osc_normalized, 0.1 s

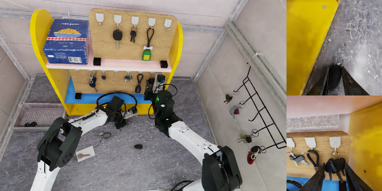R 486 -165 282, 99 8 -9, 8 -99 -7, 46. L 406 -51 14, 18 -53 -83, -95 -32 0, 30. Camera 1 2 861, 57 -16 -81, -9 -99 14

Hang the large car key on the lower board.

[0.000, 0.000, 0.000, 0.000, 0.000, 0.000, 0.10, 0.000, 0.000, 0.000, 0.000, 0.000, -0.008, 0.47]
